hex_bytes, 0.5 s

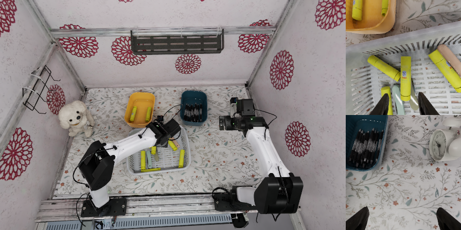R 289 756 464, -2 83 56, 100 -1 5, 91. L -83 836 405, -21 88 42, 97 24 -3, 40. Camera 951, 1 83 55, 100 -1 0

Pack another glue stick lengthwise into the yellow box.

80080080080080080000877283AA837F781D8008F2
